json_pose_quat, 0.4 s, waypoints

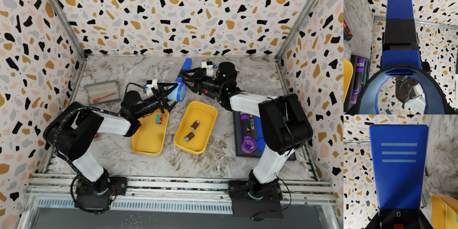R 411 -22 207, 42 90 -14, -9 -11 -99, 44. L 331 10 212, 50 -86 6, 9 12 99, 76. Camera -136 0 842, 50 3 -87, 3 -100 -2
{"right": {"position": [0.411, -0.022, 0.207], "rotation": [0.642, -0.734, 0.178, -0.130], "gripper": 0.044}, "left": {"position": [0.331, 0.010, 0.212], "rotation": [0.713, 0.649, 0.225, 0.139], "gripper": 0.076}}

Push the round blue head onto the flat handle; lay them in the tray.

{"right": {"position": [0.400, -0.014, 0.207], "rotation": [0.648, -0.738, 0.159, -0.105], "gripper": 0.030}, "left": {"position": [0.342, 0.012, 0.211], "rotation": [0.710, 0.645, 0.240, 0.150], "gripper": 0.062}}
